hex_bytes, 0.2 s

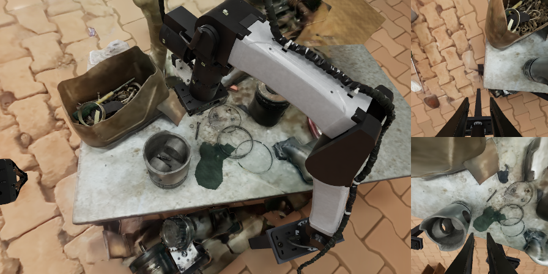R 31 431 310, -8 99 9, 85 2 52, 22. L -295 409 115, -9 91 40, 97 0 23, 36. Camera 623, 11 87 48, 99 -13 0

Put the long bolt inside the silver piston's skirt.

8348999457CB7D59CBC1A8008008008008008009B9
